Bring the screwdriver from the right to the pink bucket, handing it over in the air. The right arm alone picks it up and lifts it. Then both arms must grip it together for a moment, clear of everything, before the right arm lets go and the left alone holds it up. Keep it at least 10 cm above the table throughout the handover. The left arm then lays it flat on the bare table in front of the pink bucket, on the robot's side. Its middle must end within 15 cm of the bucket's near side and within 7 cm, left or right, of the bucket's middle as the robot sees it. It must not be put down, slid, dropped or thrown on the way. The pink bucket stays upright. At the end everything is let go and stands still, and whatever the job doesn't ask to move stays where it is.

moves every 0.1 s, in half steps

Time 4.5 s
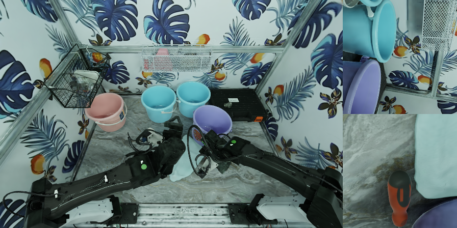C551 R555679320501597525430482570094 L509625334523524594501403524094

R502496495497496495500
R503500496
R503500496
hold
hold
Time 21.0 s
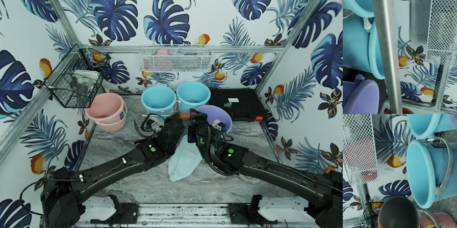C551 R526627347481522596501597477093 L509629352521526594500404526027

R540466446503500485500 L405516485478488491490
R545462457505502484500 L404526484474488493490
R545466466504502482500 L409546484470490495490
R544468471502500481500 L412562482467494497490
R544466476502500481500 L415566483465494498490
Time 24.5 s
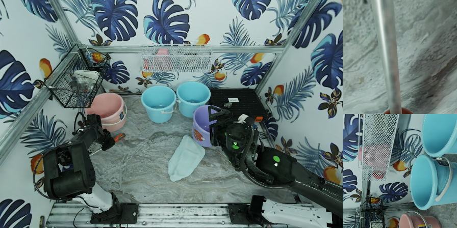C551 R542609336481521596520596483093 L418692351501595531441476577027

L509554469489496488490
L511550470489498488490
L513544469487498488490
L515540468487498488490
L517534467487498488523
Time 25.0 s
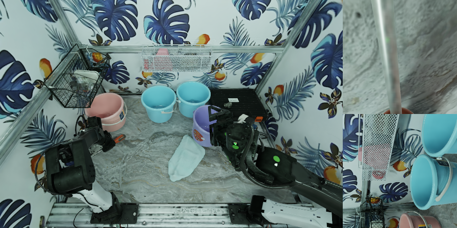C551 R542609336481521596520596483093 L417696352501595532440475576027

L517532462486498489523
L519530461485498488520
L519530457483498488500
L520532456482498487500
L519532454482498487500
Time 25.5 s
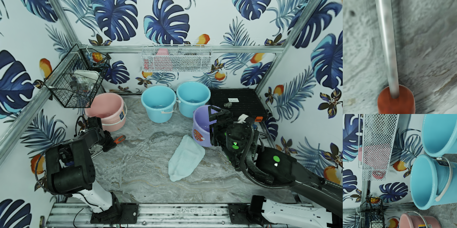C551 R542609336481521596520596483093 L418696352501594533441474576048

L517500458483498488500
L512466467487498491500
L508440480491498496500
L505426488496498497540
L503424496500498500540
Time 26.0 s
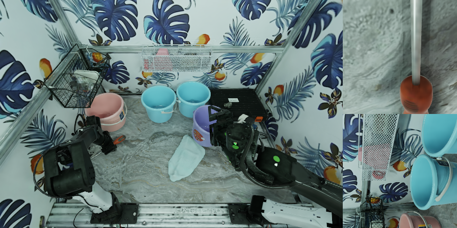C551 R542609336481521596520596483093 L419692349505596527440482578078

L502434495500498500526
L503446492499498498505
L503454492
L502456495
L499454498
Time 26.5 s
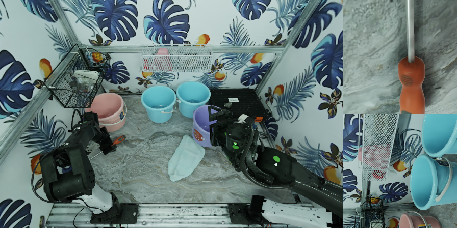C551 R542609336481521596520596483093 L420686348506597525439484578092

L500454500
L498454501
L500458500
L498464501
L500468500
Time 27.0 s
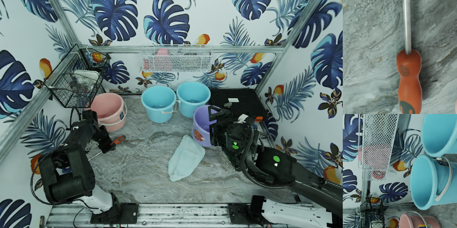C551 R542609336481521596520596483093 L420683348506597524439484578092

L498472501
L499472503
L497470504505498502500
L497472504505498502500
L497474504505498502500
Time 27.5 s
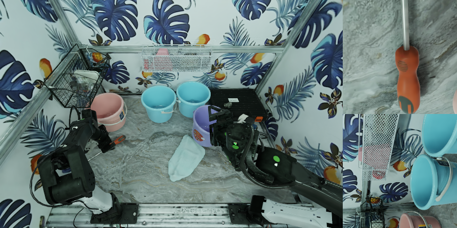C551 R542609336481521596520596483093 L420681348506596526439483578092

L498486501
hold
hold
hold
hold
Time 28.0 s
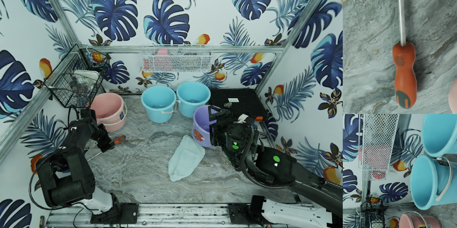C551 R542609336481521596520596483093 L419679348505596527439482577092

hold
hold
hold
hold
hold
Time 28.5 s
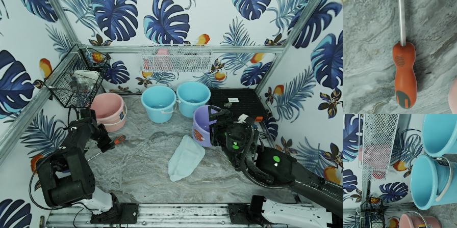C551 R542609336481521596520596483093 L419679348505596527439482577092

hold
hold
hold
hold
hold
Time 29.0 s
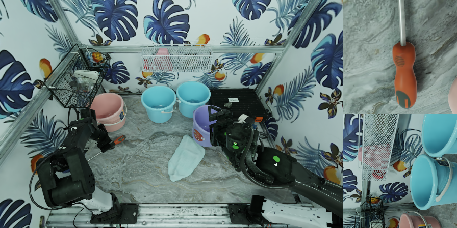C551 R542609336481521596520596483093 L419679348505596527439482577092

done
